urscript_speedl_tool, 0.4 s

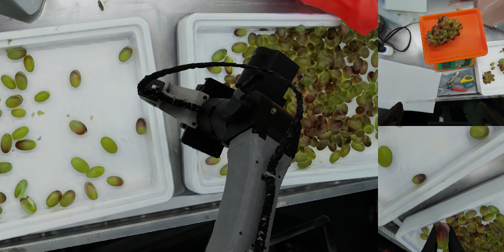R 399 948 -5, 2 100 4, 40 -5 91, 15. L -300 668 -114, -1 88 47, 100 -2 4, 93. Camera 1054, 39 92 -2, 92 -39 0

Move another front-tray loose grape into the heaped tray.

speedl(in_tool([-0.136, 0.017, 0.029, 0.00, -0.01, 0.28]), a=5) # right
rq_move(215) # right
speedl(in_tool([0.000, 0.000, 0.000, 0.00, 0.00, 0.00]), a=5) # left
rq_move(0) # left
